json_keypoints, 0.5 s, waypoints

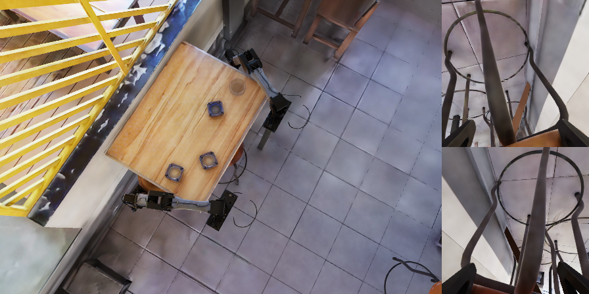R 438 -479 -319, 27 32 -91, -96 14 -24, 92. L 477 440 -312, 27 -33 -91, 95 -5 30, 92. Camera -44 398 1789, 12 -21 -97, -86 -50 0
{"right": {"points": [405.8, -517.7, -210.4, 492.0, -486.8, -306.0, 384.5, -470.9, -332.4]}, "left": {"points": [445.0, 478.7, -202.9, 530.1, 436.7, -295.1, 423.7, 442.6, -328.4]}}

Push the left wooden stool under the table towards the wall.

{"right": {"points": [397.6, -509.8, -214.0, 480.2, -470.5, -309.7, 371.5, -455.4, -331.9]}, "left": {"points": [441.1, 453.6, -212.9, 521.1, 399.9, -303.7, 413.7, 407.4, -334.0]}}
